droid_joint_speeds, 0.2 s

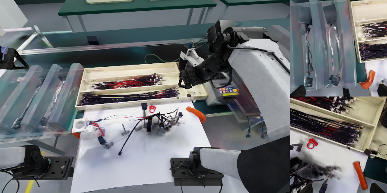R joints -2 74 75 -70 -13 -24, 280 -281 233, 36 22 -91, 42 -90 -5, 75. L joints 13 76 97 -84 6 12, 273 356 322, 47 0 -88, -1 -100 0, 95. Camera -65 -108 607, 59 0 -81, 0 -100 0

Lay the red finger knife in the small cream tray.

[0.17, 0.06, -0.21, 0.23, -0.13, -0.25, 0.27, 0.00, 0.00, 0.00, 0.00, 0.00, 0.00, 0.00]
